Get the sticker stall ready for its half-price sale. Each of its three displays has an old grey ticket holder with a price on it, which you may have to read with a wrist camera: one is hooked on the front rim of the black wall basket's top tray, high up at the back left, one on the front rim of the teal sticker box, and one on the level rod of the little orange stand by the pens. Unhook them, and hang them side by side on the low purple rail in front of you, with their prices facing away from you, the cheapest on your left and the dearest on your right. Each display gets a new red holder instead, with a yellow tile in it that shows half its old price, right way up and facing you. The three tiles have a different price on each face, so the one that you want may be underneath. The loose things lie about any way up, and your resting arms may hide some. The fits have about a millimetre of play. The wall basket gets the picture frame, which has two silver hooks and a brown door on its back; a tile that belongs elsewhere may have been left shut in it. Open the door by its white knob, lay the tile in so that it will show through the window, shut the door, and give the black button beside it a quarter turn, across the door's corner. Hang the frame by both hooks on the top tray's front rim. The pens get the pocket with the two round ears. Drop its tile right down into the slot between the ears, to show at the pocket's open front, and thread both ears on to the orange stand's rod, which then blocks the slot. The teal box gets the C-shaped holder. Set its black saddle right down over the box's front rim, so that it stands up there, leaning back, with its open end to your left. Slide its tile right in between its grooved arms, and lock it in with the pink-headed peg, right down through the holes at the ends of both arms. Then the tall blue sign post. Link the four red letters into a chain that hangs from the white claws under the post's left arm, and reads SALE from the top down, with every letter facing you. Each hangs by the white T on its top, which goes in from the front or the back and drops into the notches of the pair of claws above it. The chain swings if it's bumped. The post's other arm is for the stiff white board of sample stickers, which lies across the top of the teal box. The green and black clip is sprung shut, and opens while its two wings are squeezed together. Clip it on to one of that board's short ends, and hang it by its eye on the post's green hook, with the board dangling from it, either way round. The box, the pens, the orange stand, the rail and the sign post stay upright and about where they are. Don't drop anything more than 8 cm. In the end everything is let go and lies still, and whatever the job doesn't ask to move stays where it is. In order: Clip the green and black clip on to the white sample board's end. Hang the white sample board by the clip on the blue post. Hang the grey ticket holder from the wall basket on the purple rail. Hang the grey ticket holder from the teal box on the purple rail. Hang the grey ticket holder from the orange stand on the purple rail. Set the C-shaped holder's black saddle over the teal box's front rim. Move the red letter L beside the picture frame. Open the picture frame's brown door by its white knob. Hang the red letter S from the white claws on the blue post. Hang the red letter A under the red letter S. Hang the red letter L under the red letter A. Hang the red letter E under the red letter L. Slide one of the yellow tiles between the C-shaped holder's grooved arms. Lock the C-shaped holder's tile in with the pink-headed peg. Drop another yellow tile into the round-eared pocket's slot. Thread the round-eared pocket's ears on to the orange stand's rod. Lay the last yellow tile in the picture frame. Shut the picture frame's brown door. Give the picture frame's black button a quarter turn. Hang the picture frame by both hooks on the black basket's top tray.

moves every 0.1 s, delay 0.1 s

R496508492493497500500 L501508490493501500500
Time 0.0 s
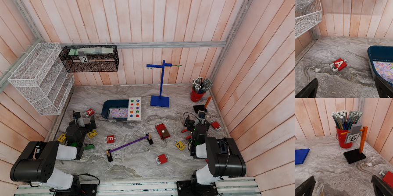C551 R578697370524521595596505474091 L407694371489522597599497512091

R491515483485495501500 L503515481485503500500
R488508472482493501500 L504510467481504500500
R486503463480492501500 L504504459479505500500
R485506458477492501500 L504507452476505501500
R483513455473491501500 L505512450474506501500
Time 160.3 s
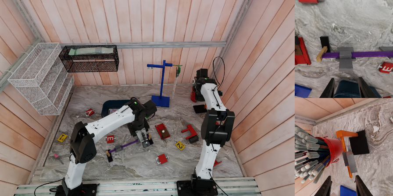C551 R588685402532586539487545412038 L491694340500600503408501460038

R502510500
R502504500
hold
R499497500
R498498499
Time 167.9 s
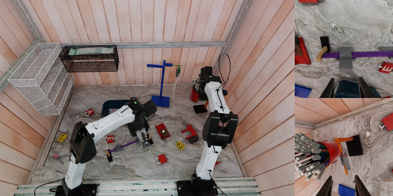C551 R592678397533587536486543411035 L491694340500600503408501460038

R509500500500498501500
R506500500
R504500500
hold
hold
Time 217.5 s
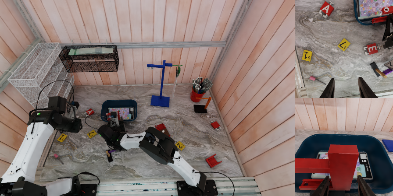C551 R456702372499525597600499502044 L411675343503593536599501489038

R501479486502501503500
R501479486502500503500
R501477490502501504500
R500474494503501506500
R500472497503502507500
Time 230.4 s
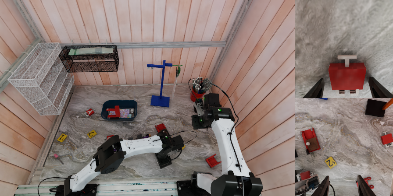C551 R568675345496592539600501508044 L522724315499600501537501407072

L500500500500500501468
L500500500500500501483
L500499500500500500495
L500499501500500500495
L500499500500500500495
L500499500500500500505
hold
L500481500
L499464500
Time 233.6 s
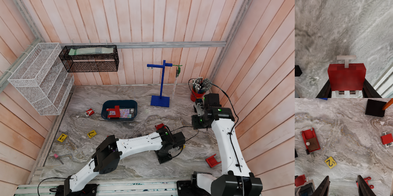C551 R568675345496592539600501507044 L523715315500600501537501407046

L499502500
L499502500
L508499504501501494500
L518495509501503486500
L516486515502504478500
L513470520503505472500
L510457526504505467500
L515450529505506464500
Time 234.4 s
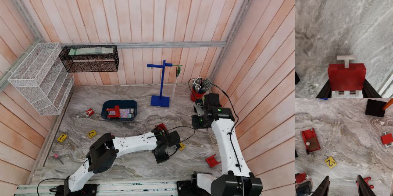C551 R568675345496592539600501507044 L521715318515599500533495406045

L516454526504508463500
L514459523504509465500
R490498502503493504527 L512460521504510466500
R481495505506487507527 L511457520504510465500
R472493506510482511514 L511453520504511464500
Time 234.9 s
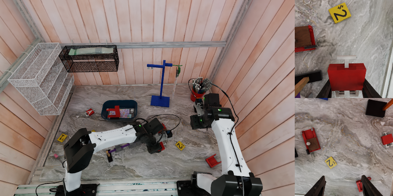C551 R568675346495592540600502509064 L519705326545589501526487404045

R467492505513480514500 L510450519504511463500
R465491503515479516500 L508449518504511463500
R463489504516479517500 L506449516504511464500
R463488505516479517500 L503450515505510465500
R462487505517478517500 L501451515505510466500
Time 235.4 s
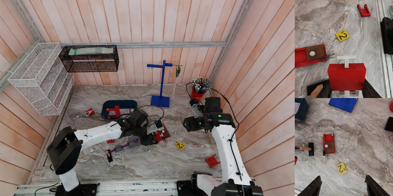C551 R556673346469582549593515533071 L516693335576565497514480403045

R462487504517478517500 L498452515506510467500
R462486503517478518500 L496452515506510468500
R462484503517478518500 L494452514506510469500
R462484503518478518500 L493452513506510469500
R462484502518478518500 L492452512506510469500
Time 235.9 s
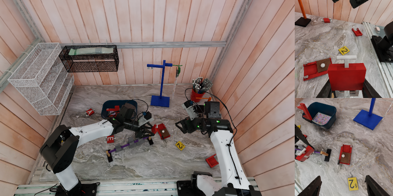C551 R546671347446567551581524554071 L512685342590542494503479402045

R463483501518478518500 L491455512505509470500
R462482500518477518500 L491459511504510471500
R462481499519477519500 L490464510504510472500
R463482499519477519500 L490478510501509475500
R464482499518477519500 L489487510499509478500
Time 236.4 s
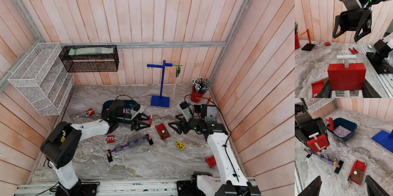C551 R534669347424545546561527575071 L508673349599511490492482402045

R465480502517479519500 L492489505500507484500
R467478503516480520500 L494487499502506490500
R469480502515482518500 L496482495505504493500
R473481502514484516500 L498486496505503495500
R478482500512486513500 L498490498503502497500
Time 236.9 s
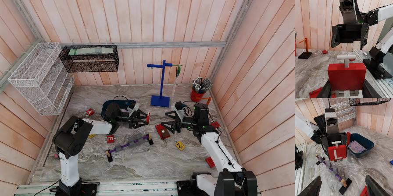C551 R522667349408521533538523590071 L505672351599497484484480403045

R483487500509489511500 L499493499503501497500
R486491499507491508500 L499495500502500498500
R487496497504492506500 L499497501
R489498497503493505500
R490501497502493505500
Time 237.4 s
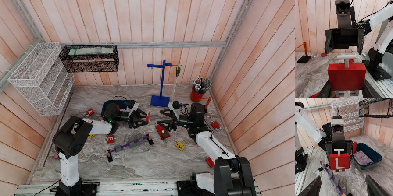C551 R516664350403508524526519595071 L505670351598495483482483403046

R490503497501494505500 L500501501
R491503497501495504500 L501502501
R494500497501496502500 L501502501
R496498497502497501500
R497499497501497501500
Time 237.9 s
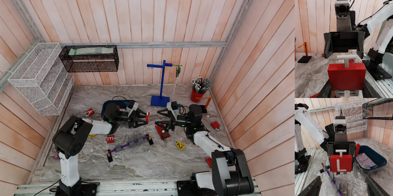C551 R514665350402504521522519596071 L505670351598494483482484403046

R498499497
R498500497
R498501498
R498502499
hold
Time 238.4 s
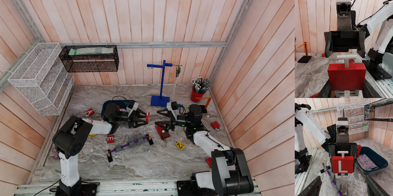C551 R514665350402503519519518597071 L505670351598495483482483403046

hold
hold
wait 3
R498500500
R496501500
R489501502
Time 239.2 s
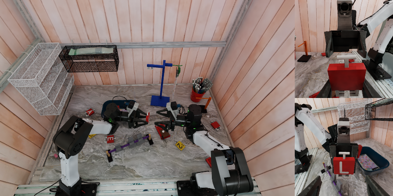C551 R513665350402503518518518597071 L505670351598495483482482403046

R485501505499501500500
R488501506
R490499508
R491496509501503500500
R490496509502503500500
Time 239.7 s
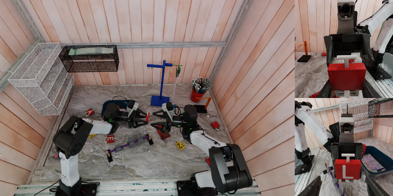C551 R508667349401504516516521597071 L505670351598495483482482403046

R492494509502503500500
R493492510503503501500
R493491510503503501500
R492492509503503501500
R492492509503503500500
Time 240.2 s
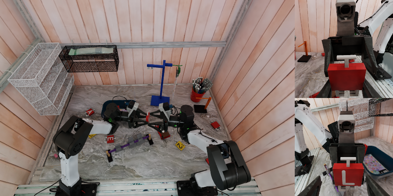C551 R505668349401504516516522596071 L505670351598495483482482403046

R494491509503503500500
R497491509503503500500
R499493508503502500500
R500495507502502500500
R500494506
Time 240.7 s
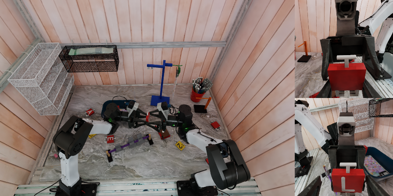C551 R503667350401504516517521596071 L505670351598495483482483403046

R500494506502502500500
R500495505
R500497503
hold
hold
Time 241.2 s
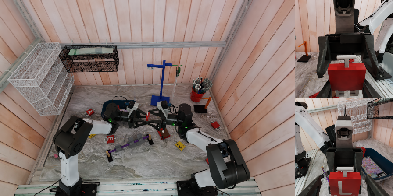C551 R503666351402504518518520596071 L505670351598495483482483403046

hold
hold
hold
hold
R500499500501500501469
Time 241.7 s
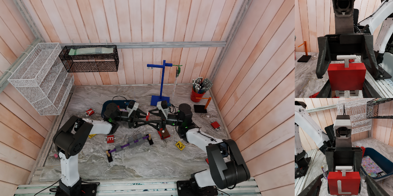C551 R503666352402504518519520596071 L505670351598495483482483403046

R500499500501500501469
R500499500501500501483
R500499499501500501495
R500499499501500501495
R500499499501499500495
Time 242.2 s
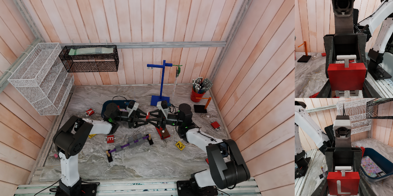C551 R503666352402504518519520596045 L505670351598495483482483403046

R500500499500499500505
hold
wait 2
L499501500500500500517
L499501500500500500517
L500501500500500500511
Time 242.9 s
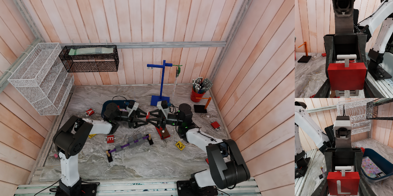C551 R503666352402503518519519596045 L505670351598495483482483403056

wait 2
R500502501
L496501500
L492501501
L483502502
L476503504
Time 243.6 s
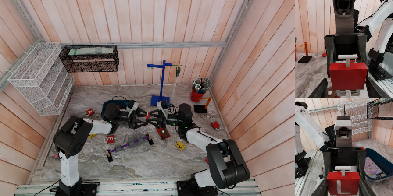C551 R503666352402504518518519596045 L504670351598494483483484403062

L475504502
L483502499
L487501496498503501500
L488502496498503501500
L487503498498502501500
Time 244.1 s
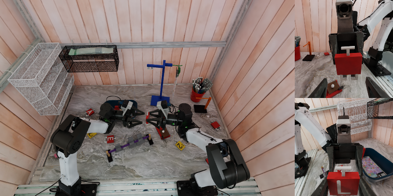C551 R503666352402504518518520596045 L497670353598494484483485403062

L487503499
L488503498
L489504498497501501500
L488504498497501501500
L491504498497501502500
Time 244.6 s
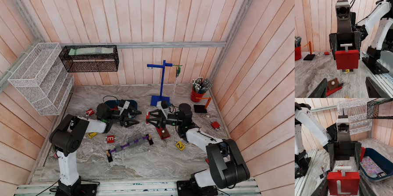C551 R503666352402504518518520596045 L493670354598494483483486403062

L494504498497501502500
L497503497497501501500
L498503497
L498502498
L498503498498501501500
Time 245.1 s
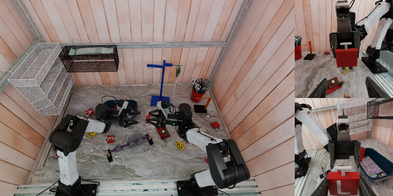C551 R503666352402504518518520596045 L492670354598494483482485403062

L498503499
L498503499
L499502500
hold
hold
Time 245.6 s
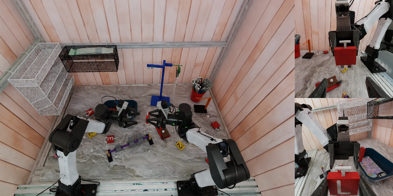C551 R503666352402504518518520596045 L492671353598495482482484403062

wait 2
R505513500497501495500
R510527500493501489500
R519534500492500481500
R526536499492500476500
R531535495493497473500
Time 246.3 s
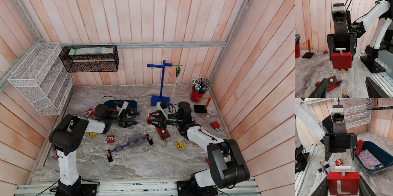C551 R507672355403518519523521595045 L492671353598495482482483403062

R532539487492495471500
R533543484490493470500
R534548482487493469500
R535546482487493470500
R535542483488494470500
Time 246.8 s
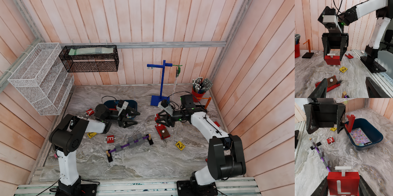C551 R517680357413547516526516595045 L492671353598495482482483403062

R536538487490495470500
R537536492491496470500
R538535497492498470500
R539534499492499470500
R538533501492500470500
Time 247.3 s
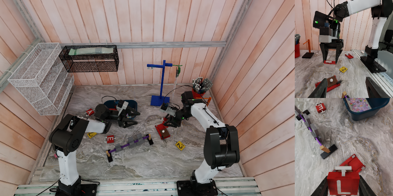C551 R530692359435576510528511595045 L492671353598495482482483403062

R538531503493501470500
R537530502493500471500
R535528501493499472500
R534528500493498474500
R532527500494497475500
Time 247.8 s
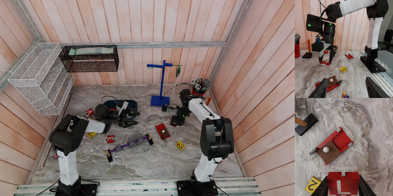C551 R543702365465593508531503595045 L492671353598495482482483403062

R528527500494496476500
R525527501494496477500
R519527501495496481500
R515526499496496486500
R511523498497497490500
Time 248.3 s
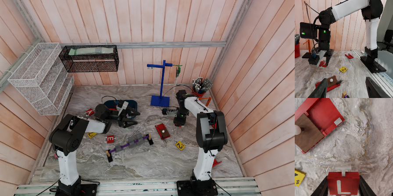C551 R552713369492600504528498596045 L492671353598495482482483403062

R507517496497498493500
R504517492496498496500
R501517489495499497500
R500518487495499498500
R500519485494499498500
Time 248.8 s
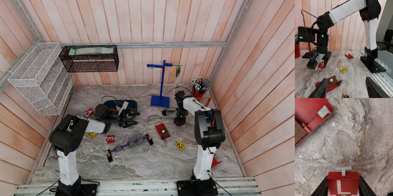C551 R554716372497600507527494596045 L492671353598495482482483403062

R500516485494499499500
R500516486494499499500
R500516486494499499500
R500517485494499499500
R500515484494499499500
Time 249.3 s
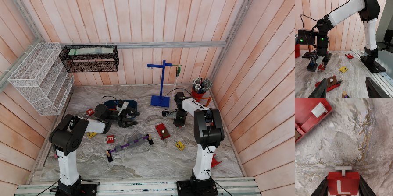C551 R554719372497600507526494596045 L492671353598495482482483403062

R500512484494499499500
R500509485494499499500
R500509485494499499500
R500509484494499499500
R500509484494500499500
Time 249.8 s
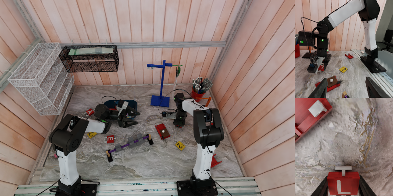C551 R554721372497600507526494596045 L492671353598495482482483403062

R500508486494500499500
R500505490496500499500
R500502493497500500500
R501500495
R500499497
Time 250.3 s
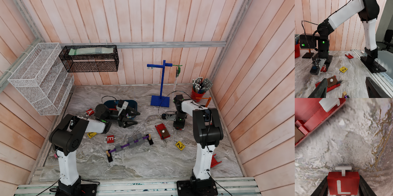C551 R554723369498600503526498597045 L492671353598495482482483403062

R500499498
hold
hold
hold
R500499501500500500514
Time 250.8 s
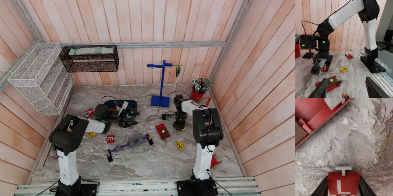C551 R554723368498600501526499597045 L492671353598495482482483403062

R500499501500500500511
R500499501500500500506
hold
R500499502
R500499502
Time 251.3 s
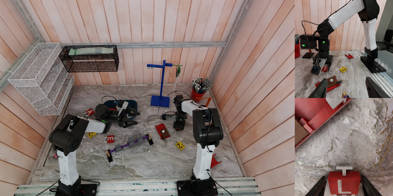C551 R554723368498600501526500597056 L492671353598495482482483403062

R500499502
R500496502
R501492502
R501483502
R501474502
R501467502
R501462501
R501469501
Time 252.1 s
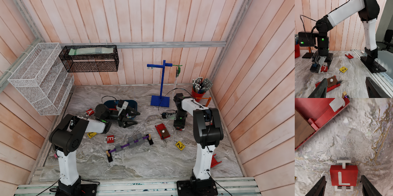C551 R554718368498600499526501597056 L492671353598495482482483403062

R501478500
R501487498
R500491499
R500491501
R500491502503500501500
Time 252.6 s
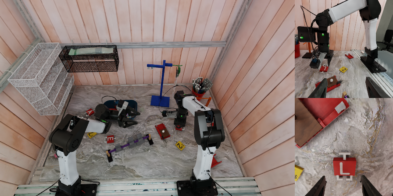C551 R554713368498600499526502597056 L492671353598495482482483403062

R500493502
R500496502
hold
hold
hold
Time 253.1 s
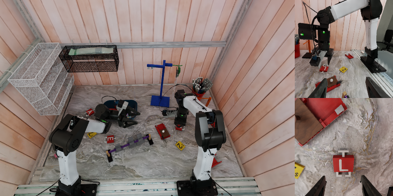C551 R554711368498600501525499597056 L492671353598495482482483403062

hold
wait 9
R493501497499493503474
R487500494499486506474
R479499490499480509486
R474498486499476512500
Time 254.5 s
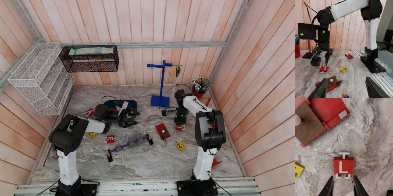C551 R552711368494600501519500598030 L492671353598495482482483403062

R472496482498476513500
R470492481499476513500
R470490482499477513500
R471489480499478512500
R479492483499484509500
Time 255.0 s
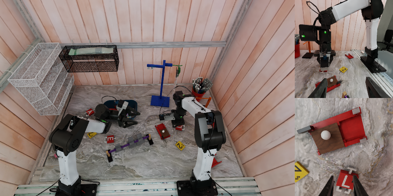C551 R544711365480598497492502600030 L492671353598495482482483403062

R481493483498486508500
R483493483498487507500
R482493483498487507500
R485493485498490506500
R487494486498491505500
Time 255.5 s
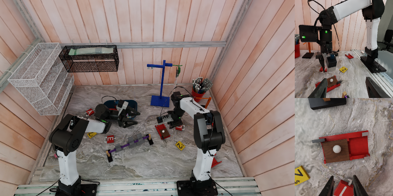C551 R537710362473596493476500597030 L492671353598495482482483403062

R488494486498492504500
R488494486498492504500
R487494486497492504500
R487494487497493505500
R490494489498495504500
